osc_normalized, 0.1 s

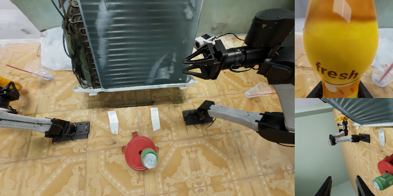R 104 -161 417, 8 95 -30, -21 -28 -94, 41. L 263 691 109, 98 16 -15, 17 -98 4, 52. Camera -82 7 696, 32 -11 -94, -12 -99 7

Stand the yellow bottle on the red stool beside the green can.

[0.000, 0.000, 0.000, 0.000, 0.000, 0.000, 0.11, 0.001, -0.003, -0.001, 0.001, 0.000, -0.004, 0.76]
